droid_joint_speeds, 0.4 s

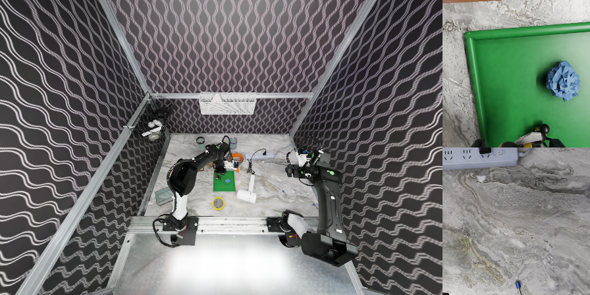R joints -18 57 64 -64 -11 -16, 241 -351 228, 57 0 -82, 0 -100 0, 93. L joints -34 113 89 -59 11 59, 312 54 75, -1 -21 -98, -100 6 0, 45. Camera -126 58 887, 63 1 -78, 1 -100 -1

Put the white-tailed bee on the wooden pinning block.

[0.00, 0.00, 0.00, 0.00, 0.00, 0.00, 0.00, 0.08, -0.05, 0.06, -0.02, -0.06, -0.59, 0.52]
